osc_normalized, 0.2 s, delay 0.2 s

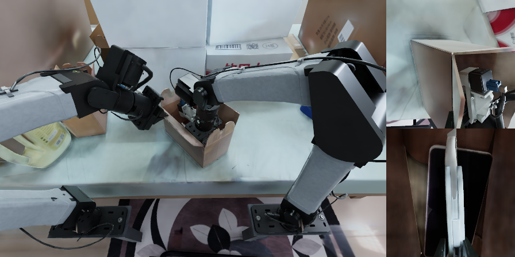R 247 -41 60, 10 8 -99, 66 -75 0, 19. L 259 70 169, 41 -48 -78, 51 -58 63, 2. Camera -87 -17 557, 60 0 -80, -1 -100 -1

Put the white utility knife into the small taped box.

[0.000, -0.005, -0.026, 0.005, 0.005, 0.000, 1.00, 0.000, 0.000, 0.000, 0.000, 0.000, 0.000, 1.00]
